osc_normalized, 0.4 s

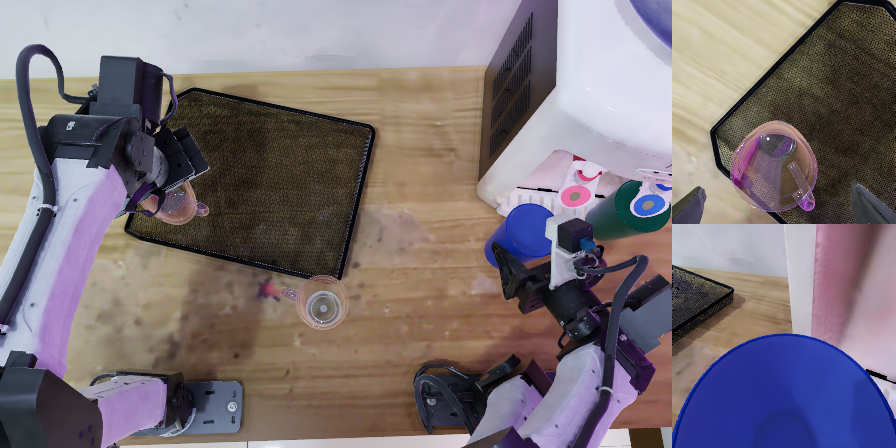R 210 -270 92, 86 34 -39, 33 -94 -8, 67. L 305 231 129, 26 15 -95, 49 -87 0, 91. Camera 32 -7 808, 28 -1 -96, -3 -100 0

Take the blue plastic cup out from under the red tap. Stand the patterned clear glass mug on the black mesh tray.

[0.033, 0.278, -0.016, -0.049, 0.024, 0.327, 0.43, -0.001, -0.006, 0.037, 0.004, 0.000, -0.015, -0.99]
